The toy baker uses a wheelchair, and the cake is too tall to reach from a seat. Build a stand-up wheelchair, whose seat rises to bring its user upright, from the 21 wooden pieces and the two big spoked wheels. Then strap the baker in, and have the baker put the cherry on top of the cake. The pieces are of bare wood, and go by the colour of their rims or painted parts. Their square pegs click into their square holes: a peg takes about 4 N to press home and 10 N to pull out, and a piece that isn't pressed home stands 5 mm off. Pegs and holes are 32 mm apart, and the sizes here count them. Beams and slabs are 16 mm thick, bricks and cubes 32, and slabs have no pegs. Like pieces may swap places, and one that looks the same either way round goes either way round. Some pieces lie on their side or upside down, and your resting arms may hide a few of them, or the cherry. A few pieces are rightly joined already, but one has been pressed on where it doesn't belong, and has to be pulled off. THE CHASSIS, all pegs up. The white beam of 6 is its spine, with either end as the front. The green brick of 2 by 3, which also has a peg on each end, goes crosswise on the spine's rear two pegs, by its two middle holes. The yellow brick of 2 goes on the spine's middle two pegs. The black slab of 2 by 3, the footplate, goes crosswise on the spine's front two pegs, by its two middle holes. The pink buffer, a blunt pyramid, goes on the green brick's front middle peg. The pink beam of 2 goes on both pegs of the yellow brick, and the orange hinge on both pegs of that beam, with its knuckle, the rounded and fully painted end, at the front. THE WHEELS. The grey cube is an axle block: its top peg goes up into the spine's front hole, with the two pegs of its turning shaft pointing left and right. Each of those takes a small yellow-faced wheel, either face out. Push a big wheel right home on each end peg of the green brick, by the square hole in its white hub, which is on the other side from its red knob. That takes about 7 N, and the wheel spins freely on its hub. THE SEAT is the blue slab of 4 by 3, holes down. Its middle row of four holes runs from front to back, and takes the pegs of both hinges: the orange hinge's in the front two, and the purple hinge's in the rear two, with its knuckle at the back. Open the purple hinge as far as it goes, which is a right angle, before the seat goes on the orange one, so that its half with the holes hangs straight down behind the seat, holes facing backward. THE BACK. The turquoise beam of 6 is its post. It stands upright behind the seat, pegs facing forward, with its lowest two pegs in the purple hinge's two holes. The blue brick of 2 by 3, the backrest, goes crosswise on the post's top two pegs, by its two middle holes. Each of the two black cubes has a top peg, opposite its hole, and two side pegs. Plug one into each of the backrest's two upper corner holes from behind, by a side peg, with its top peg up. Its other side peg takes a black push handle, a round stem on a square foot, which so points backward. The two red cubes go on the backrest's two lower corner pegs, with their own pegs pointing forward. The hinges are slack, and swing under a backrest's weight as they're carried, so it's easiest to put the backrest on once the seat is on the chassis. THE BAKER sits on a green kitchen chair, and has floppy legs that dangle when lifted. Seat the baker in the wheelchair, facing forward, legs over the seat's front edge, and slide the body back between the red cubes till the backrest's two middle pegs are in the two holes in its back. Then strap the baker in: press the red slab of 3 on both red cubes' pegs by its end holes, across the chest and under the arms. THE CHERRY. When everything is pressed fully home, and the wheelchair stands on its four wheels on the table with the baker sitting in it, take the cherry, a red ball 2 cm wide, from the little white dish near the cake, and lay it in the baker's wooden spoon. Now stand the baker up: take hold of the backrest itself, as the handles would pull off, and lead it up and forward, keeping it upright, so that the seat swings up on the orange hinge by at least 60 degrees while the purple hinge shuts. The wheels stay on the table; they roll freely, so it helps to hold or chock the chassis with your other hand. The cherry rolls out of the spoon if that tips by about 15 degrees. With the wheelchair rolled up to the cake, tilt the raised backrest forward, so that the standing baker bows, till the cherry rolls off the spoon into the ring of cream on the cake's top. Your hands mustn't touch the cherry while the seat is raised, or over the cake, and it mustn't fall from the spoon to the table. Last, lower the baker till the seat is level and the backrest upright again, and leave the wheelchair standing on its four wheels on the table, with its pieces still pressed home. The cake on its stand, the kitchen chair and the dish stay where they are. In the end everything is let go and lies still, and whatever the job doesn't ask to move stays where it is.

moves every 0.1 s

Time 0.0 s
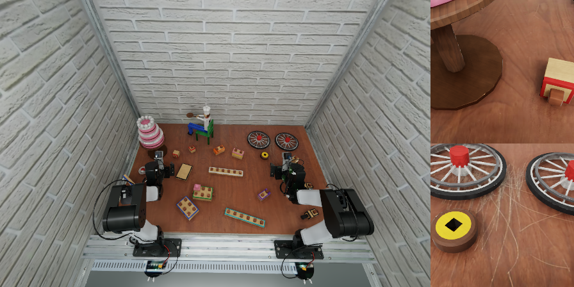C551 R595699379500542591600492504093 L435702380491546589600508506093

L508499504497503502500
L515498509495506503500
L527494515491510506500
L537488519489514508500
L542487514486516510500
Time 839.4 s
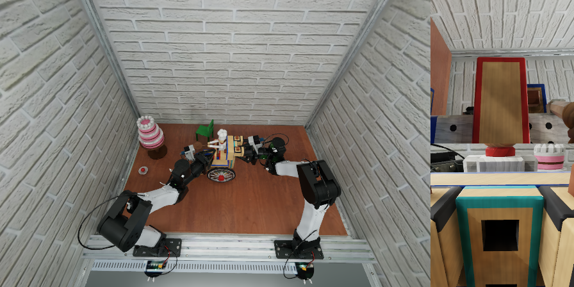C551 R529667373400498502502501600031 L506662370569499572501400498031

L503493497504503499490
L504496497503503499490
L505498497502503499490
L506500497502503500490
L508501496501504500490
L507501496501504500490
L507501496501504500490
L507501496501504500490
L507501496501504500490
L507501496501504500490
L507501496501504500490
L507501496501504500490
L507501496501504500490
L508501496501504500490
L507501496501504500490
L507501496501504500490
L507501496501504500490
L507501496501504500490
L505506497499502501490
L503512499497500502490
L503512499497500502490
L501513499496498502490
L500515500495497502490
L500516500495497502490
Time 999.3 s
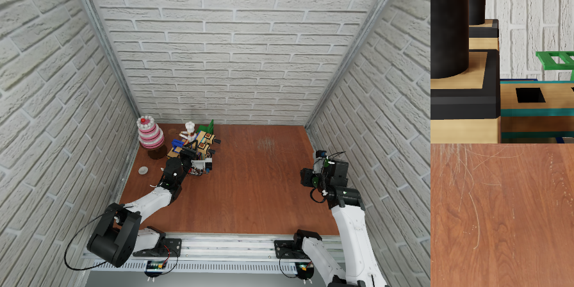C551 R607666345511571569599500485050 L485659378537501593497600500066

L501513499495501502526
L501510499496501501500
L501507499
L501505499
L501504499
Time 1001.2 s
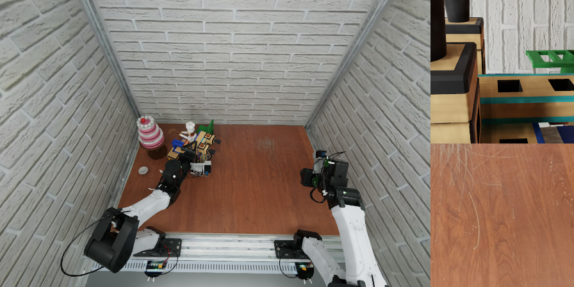C551 R607666345511571569599500485050 L484661374537504593497600497092

L490488474503500500500
L487492469
L485495465
L486498466
L488501470
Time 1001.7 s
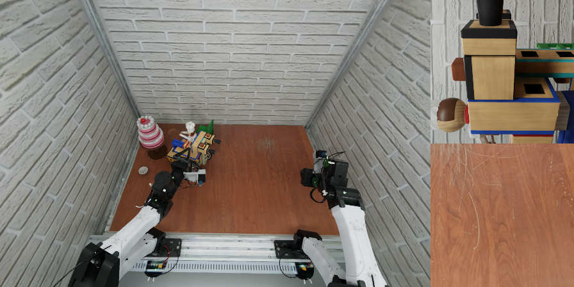C551 R607666345511571569599500485050 L479656361537499593499600502092

L490504476498500502500
L493507483497500502500
L494507486497500502500
L495505488498500502500
L495504489
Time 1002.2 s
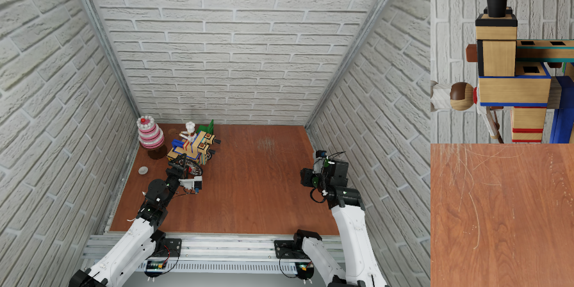C551 R607666345511571569599500485050 L476656354537499593499600501092

L496503490
L497502490
L497501490
L496501490
L497501493
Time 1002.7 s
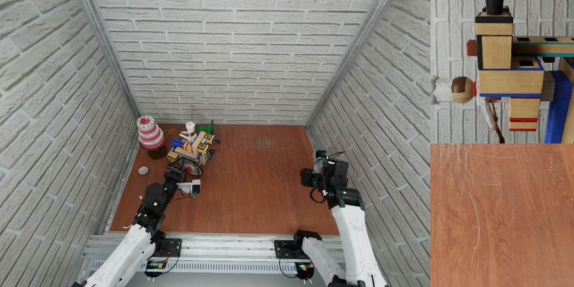C551 R607666345511571569599500485050 L474656350538500593499600501092

L498501496
L499501498
L499499498
L499498498
L499497499
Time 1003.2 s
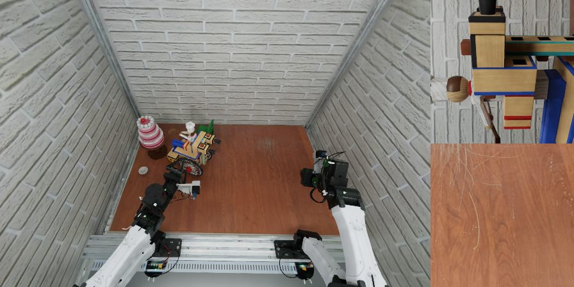C551 R607666345511571569599500485050 L474657350538502593498600499092

L499497499
L499497499
L500497498
L500496498
L500496498
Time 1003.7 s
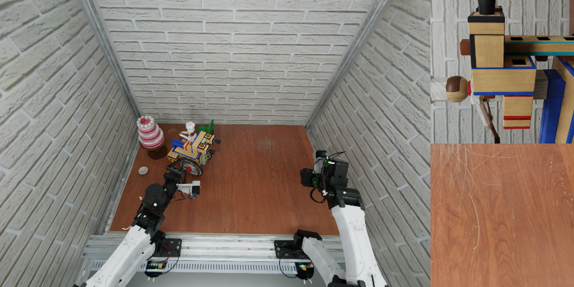C551 R607666345511571569599500485050 L474658350538502593498600499092

L499496499
L499496499
L499496499
L500496498
L500496498
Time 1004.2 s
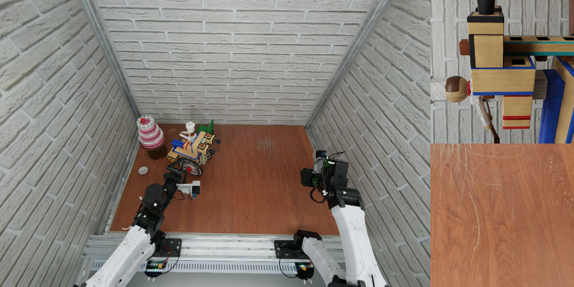C551 R607666345511571569599500485050 L474658350538502593498600499092

L499495499
L499496499
L499496499
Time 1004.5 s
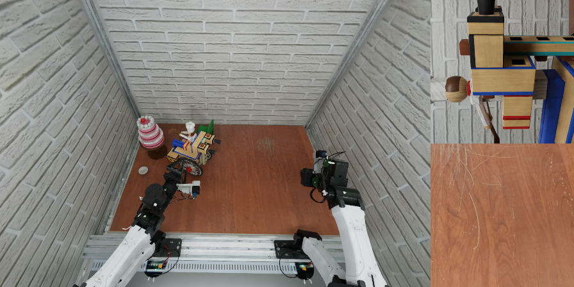C551 R607666345511571569599500485050 L474658350538502593498600499092

L500496498
L500496498
L500496499
L499495499
L499495499
L499496499
L500495499
L500496498
L499496499
L499495499
L499496499
L500495498
L500495498
L500495498
L499495499
L499495499
L499496499
done
